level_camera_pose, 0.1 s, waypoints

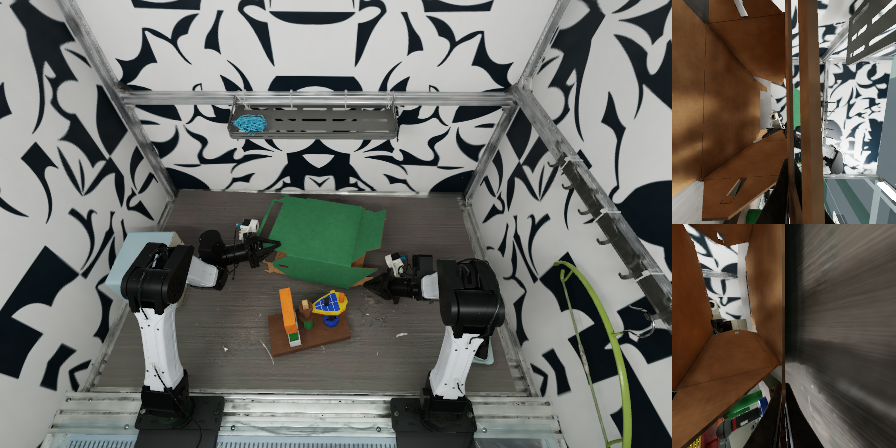R 107 882 456, -85 45 28, 44 89 -10, 2. L -171 790 542, 96 2 29, 3 -100 0, 2. Camera 914, 1 78 62, 100 -1 0
R527721364415545528544589490002 L457697385596502529503400500002

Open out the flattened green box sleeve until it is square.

R527720366415544529543590491000 L457697385596502528502400500000
